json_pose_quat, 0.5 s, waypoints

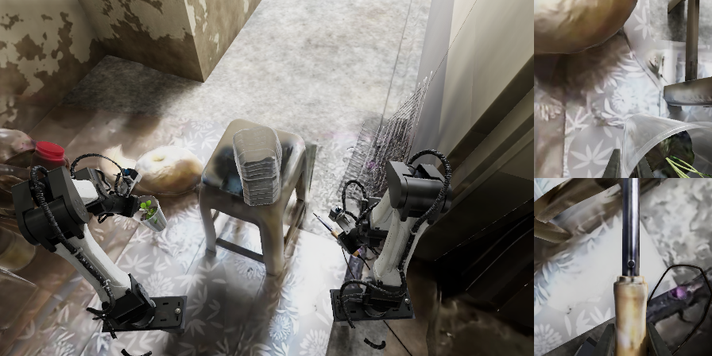R 222 -285 215, 22 27 -94, 59 -80 -10, 24. L 348 397 294, 38 -30 -88, -36 -92 15, 11. Camera -128 -29 1219, 52 -1 -85, -4 -100 -1
{"right": {"position": [0.222, -0.285, 0.215], "rotation": [0.099, -0.937, -0.299, -0.147], "gripper": 0.024}, "left": {"position": [0.348, 0.397, 0.294], "rotation": [0.118, 0.955, -0.164, 0.219], "gripper": 0.011}}

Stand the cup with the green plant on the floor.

{"right": {"position": [0.237, -0.288, 0.086], "rotation": [0.037, -0.963, -0.142, -0.226], "gripper": 0.000}, "left": {"position": [0.358, 0.444, 0.186], "rotation": [0.128, 0.949, -0.151, 0.245], "gripper": 0.000}}
